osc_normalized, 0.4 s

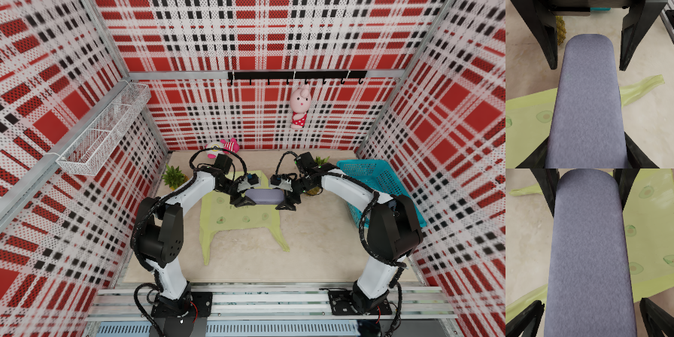R 347 -42 129, 0 70 -71, 100 -1 -1, 94. L 346 59 137, -1 -78 -62, -100 0 2, 61. Camera -53 57 795, 64 0 -77, -1 -100 -1

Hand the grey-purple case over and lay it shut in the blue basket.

[0.002, 0.000, 0.003, 0.005, -0.002, 0.000, 0.30, 0.002, 0.002, 0.005, 0.000, 0.000, 0.000, 0.58]
